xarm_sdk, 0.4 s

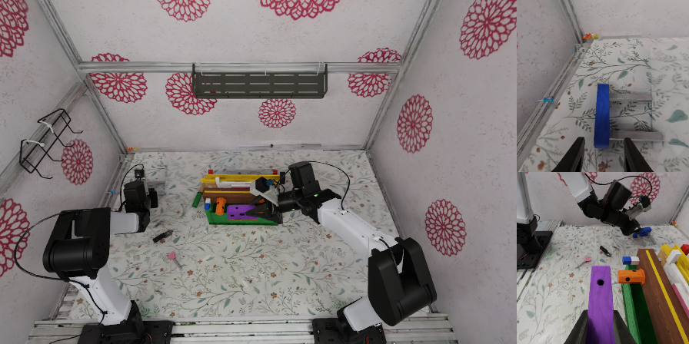R 286 -28 227, 2 94 -35, 100 -3 0, 22. L 463 388 76, 81 34 -48, 27 -94 -22, 39. Camera -117 -51 881, 64 0 -77, -1 -100 -1
right.set_servo_cartesian([285.9, -27.8, 226.8, 179.9, -69.4, 88.6])
right.set_gripper_position(202)
left.set_servo_cartesian([462.8, 388.3, 75.6, -155.4, -58.1, -5.4])
left.set_gripper_position(357)

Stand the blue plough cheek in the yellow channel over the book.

right.set_servo_cartesian([285.9, -27.8, 226.8, 179.8, -69.4, 88.7])
right.set_gripper_position(0)
left.set_servo_cartesian([459.3, 388.1, 70.9, -155.5, -57.5, -5.0])
